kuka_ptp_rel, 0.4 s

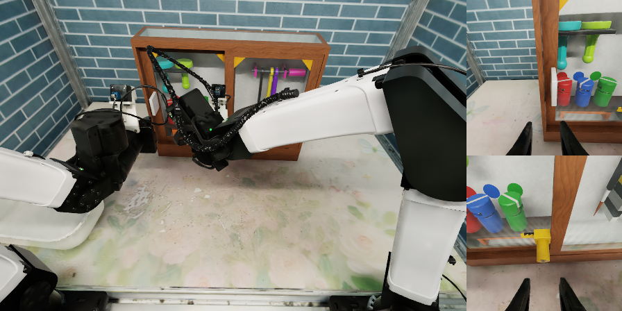R joints 57 109 73 -11 48 39, 359 18 155, 87 -1 -49, -3 -100 -3, 30. L joints -30 77 21 49 -31 -3, 355 199 192, 99 2 -11, 2 -100 -1, 31. Camera -118 -12 522, 74 -2 -68, 1 -100 3

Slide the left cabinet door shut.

R: PTP_REL {A1 0.01, A2 -0.13, A3 -0.11, A4 0.01, A5 -0.02, A6 -0.03}
R: GRIP(29.2)
L: PTP_REL {A1 -0.15, A2 -0.24, A3 0.12, A4 -0.57, A5 -0.40, A6 -0.04}
L: GRIP(30.0)
